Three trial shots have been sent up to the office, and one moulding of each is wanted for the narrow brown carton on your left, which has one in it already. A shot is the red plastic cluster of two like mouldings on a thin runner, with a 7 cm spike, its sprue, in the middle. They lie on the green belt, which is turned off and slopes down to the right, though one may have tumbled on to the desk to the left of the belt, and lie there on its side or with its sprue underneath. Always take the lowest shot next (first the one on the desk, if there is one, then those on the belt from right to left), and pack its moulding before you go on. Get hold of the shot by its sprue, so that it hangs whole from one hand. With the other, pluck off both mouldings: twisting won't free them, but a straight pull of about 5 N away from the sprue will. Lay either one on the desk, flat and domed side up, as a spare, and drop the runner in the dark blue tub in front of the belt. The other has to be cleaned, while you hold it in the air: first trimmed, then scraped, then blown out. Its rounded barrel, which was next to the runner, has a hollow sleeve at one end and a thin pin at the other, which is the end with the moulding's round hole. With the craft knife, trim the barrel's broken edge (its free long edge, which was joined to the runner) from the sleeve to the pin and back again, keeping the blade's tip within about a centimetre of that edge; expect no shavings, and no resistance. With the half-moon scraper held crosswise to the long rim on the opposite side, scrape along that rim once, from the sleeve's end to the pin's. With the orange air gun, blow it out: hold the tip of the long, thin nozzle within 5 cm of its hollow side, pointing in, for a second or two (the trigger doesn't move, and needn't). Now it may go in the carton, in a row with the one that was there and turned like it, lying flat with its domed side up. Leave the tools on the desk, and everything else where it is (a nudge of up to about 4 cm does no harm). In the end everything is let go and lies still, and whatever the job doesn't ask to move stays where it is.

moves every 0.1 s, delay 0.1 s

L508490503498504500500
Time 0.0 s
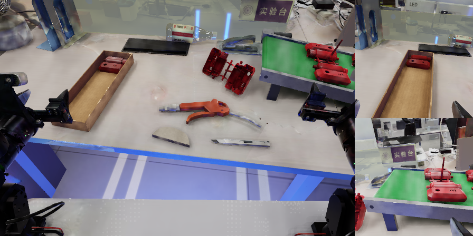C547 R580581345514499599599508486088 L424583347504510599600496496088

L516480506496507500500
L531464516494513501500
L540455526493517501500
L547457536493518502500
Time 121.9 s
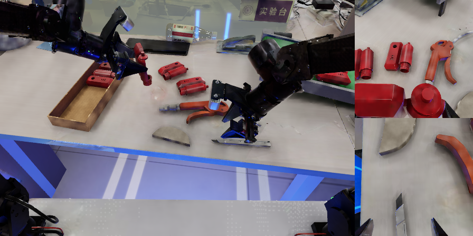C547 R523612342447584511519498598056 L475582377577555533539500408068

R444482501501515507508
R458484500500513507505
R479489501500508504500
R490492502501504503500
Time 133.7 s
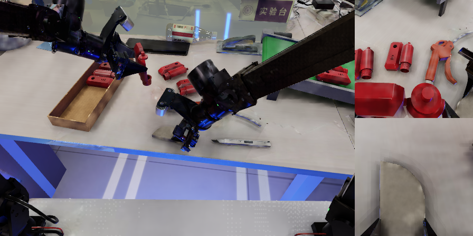C547 R496621346444580521533499594039 L474582377577555533540500408068

R501502499
R501501499
R501501499
R501501499499500500528
R501501499500500500528
R501501499500500500524
R499498499500499501506
R499498499
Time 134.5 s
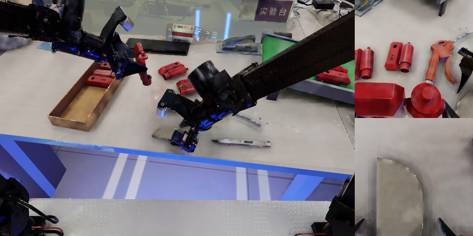C547 R496622346445580521534499594065 L474582377577555533540500408068

R499498499
hold
R503486499
R508473498
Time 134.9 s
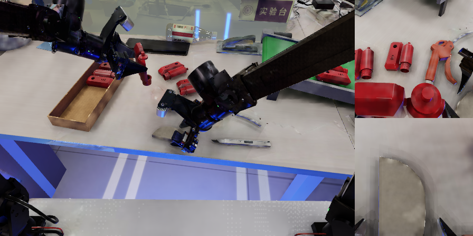C547 R497622345445581520533499594065 L474582377577555533540500408068

R515463514503497492500
R521462529505494484500
R530469539504488474507
R537478540501484468507
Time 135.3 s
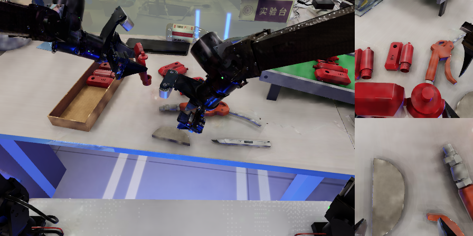C547 R502609352454586520528493596067 L474582377577555533540500408068

R539486536496481467508
R538489533493479469505
R531495523492481476505
R524498516493484482500
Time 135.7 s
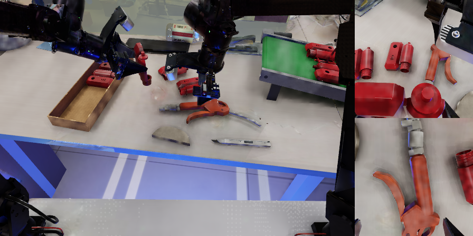C547 R515604366485599508503493600076 L474582377577555533540500408068

R513499507495491490500
R506499503498496495500
R503498501
R501498502
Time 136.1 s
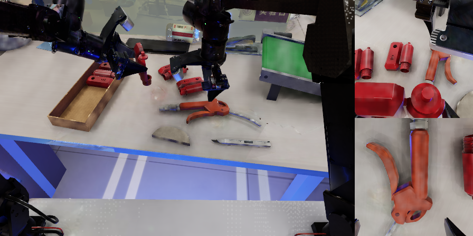C547 R519604368497600500492500600078 L474582377577555533540500408068

R501499503
R501499503
R500499502
hold
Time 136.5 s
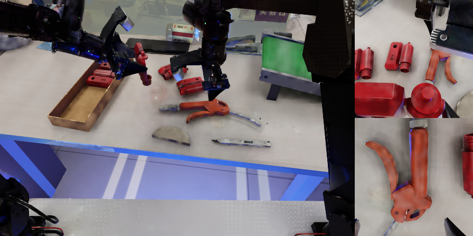C547 R519604369497600500491500600078 L474582377577555533540500408068

hold
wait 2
R500515502
R500530503
R499540503501499500500
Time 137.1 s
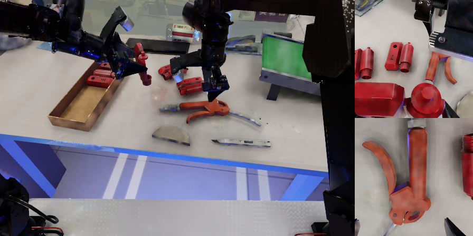C547 R519607369498600500491500600078 L474582377577555533540500408068

R498541504
R498532505
R498523504
R499511503
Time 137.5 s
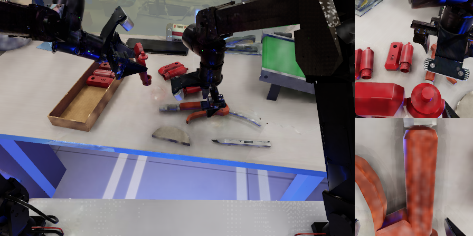C547 R519620369498600500490499600078 L474582377577555533540500408068

R500504501
R501501500500500501460
R501501500500500501460
R500500500500500501460
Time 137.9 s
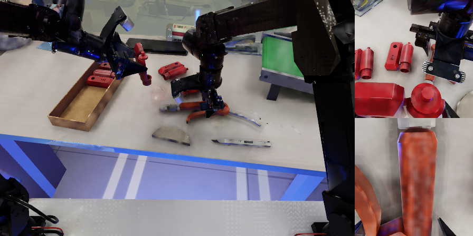C547 R519622370498600501490499600059 L474582377577555533540500408068

R499499500500500501460
R499499500500500501460
R499499500500500501460
hold
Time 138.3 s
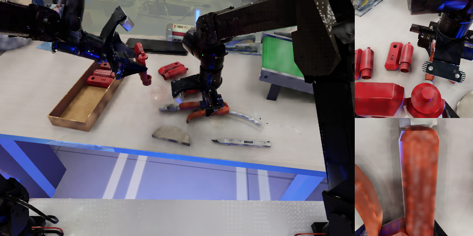C547 R519622370497600501490499600053 L474582377577555533540500408068

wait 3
R507487498
R515474497
R524459498501503499490
R528453497501505499490
R520462503502516500490
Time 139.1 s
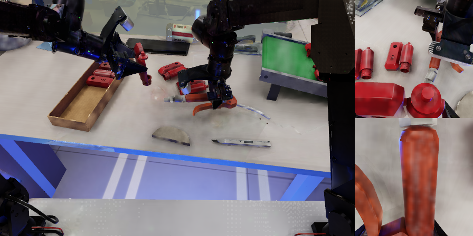C547 R525612369496600502493498600053 L474582377577555533540500408068

R512474509504526501490
R504485513505534503490
R502487515506537504490
R500487518507538505490
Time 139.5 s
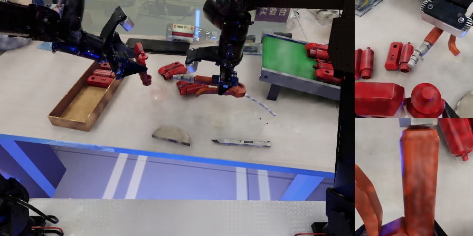C547 R528604372494600507523494597053 L474582377577555533540500408068

R500487520508539506490
R500486520508539507490
R500485520507539508490
R500484520507539509490
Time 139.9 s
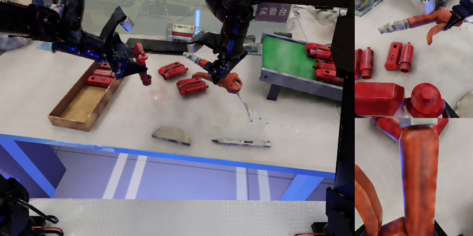C547 R527600378492598518565492576053 L474582377577555533540500408068

R501484520507538510490
R501483520507538511490
R501482521508538511490
R501481521507538512490
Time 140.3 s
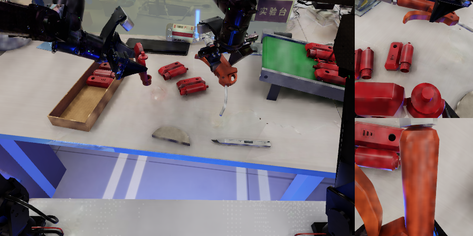C547 R527596385491596527592498539053 L474582377577555533540500408068

R502481521507538513490
R502481521507538514490
R502480521507537515490
R501479521507537515490
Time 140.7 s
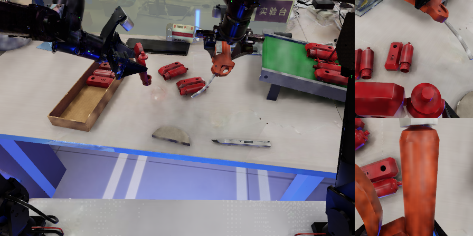C547 R528591391490593536599512495053 L474582377577555533540500408068

R501478520507536516490
R491481514506529513490
R481484509506523510490
R474488504505513505490
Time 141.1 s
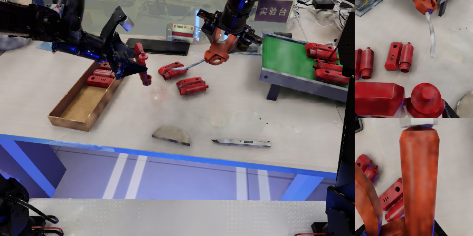C547 R526586395490589544587530460053 L474582377577555533540500408068

R473495501503507502490
R486498502502504500490
R498498503502503498490
R504497505503503498490
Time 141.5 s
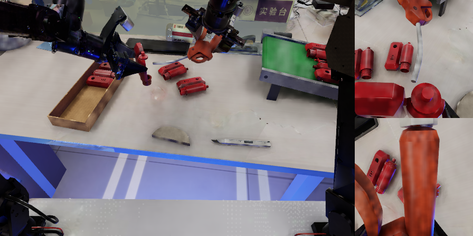C547 R517584394489588546583534455053 L474582377577555533540500408068

R504497506503503498490
R503497506503503498490
R503497506503502498490
R502498505
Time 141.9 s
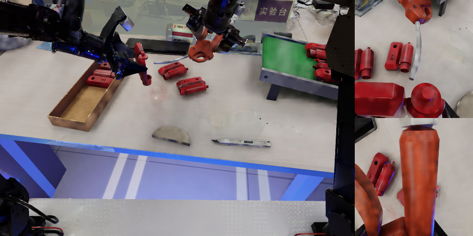C547 R518584395491588547582533454053 L474582377577555533540500408068

R500499503
R500499502
hold
hold
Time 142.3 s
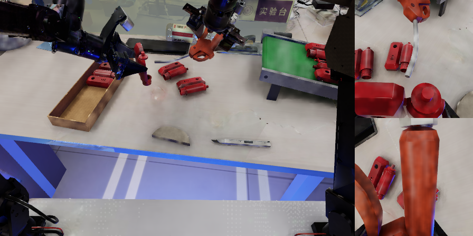C547 R518584396492587548582533454053 L474582377577555533540500408068

hold
hold
hold
hold
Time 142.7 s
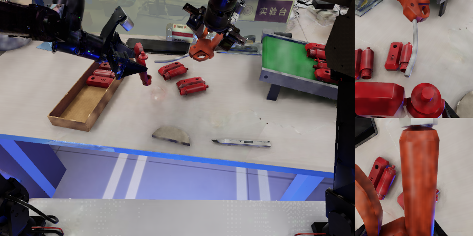C547 R518584396492587549582533454053 L474582377577555533540500408068

hold
hold
hold
hold
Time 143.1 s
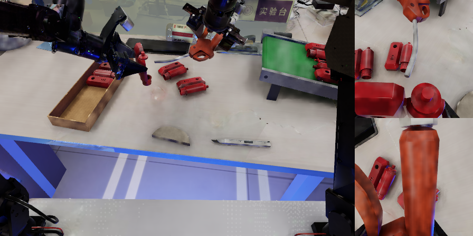C547 R518583396492587549582533454053 L474582377577555533540500408068

hold
hold
hold
hold
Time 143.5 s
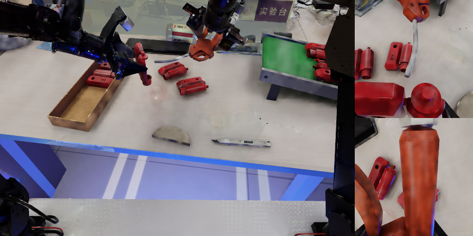C547 R518583396492587549582533454053 L474582377577555533540500408068

hold
hold
R512500505
R524500510
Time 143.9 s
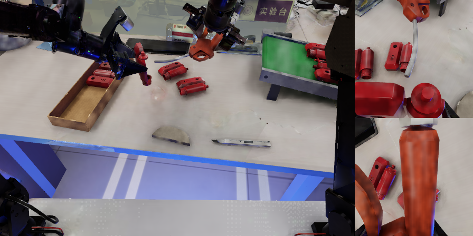C547 R518583396492587549582533454053 L474582377577555533540500408068

R528502508499493496490 L495500503494496499490
R522502502498485493490 L491499506489491498490
R505504491497474489490 L483499510480484497490
R496507484495468486490 L478500512475479496490
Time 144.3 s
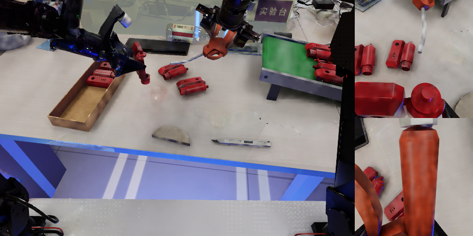C547 R527585399493588547588527462053 L472582379575556533545492411068

R491508482495465485490 L475502511472476495490
R490509482494464485490 L476504510471476495490
R491510481494464486490 L476505509471475494490
R492510481494464486490 L475507508471475494490
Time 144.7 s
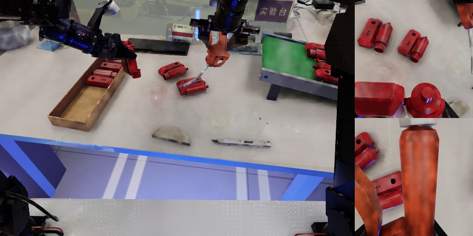C547 R524587394492592539600509500053 L464582383569564534566464434068

R492509481494463487490 L475509506471475495490
R493509480494463488490 L475510506472475495490
R493508479493463489490 L475511504472474495490
R493507480493463489490 L475512504472474495490
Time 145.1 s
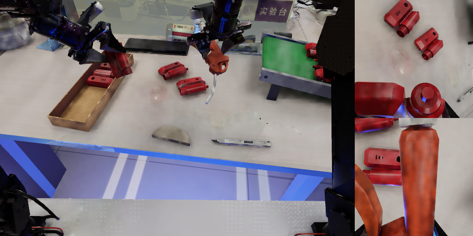C547 R521590388492595530590494543053 L455585386563571531578443473068

R493508479493463490490 L476514503473474495490
R494508479492463490490 L475516501473474495490
R495507479492462491490 L475517500473473496490
R495507478492462492490 L475517500473473496490
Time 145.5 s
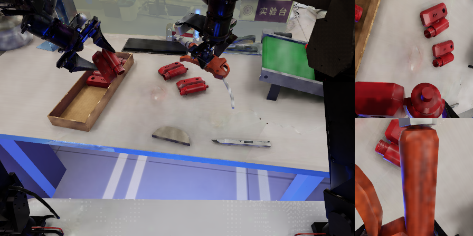C547 R519592383493597522566488574053 L447589387558577527577437513068

R496506477491462493490 L476518498473473496490
R495506477491462494490 L476520497473473496490
R497514477490464495490 L476522495473473496490
R498522478490465495490 L476522494473473497490
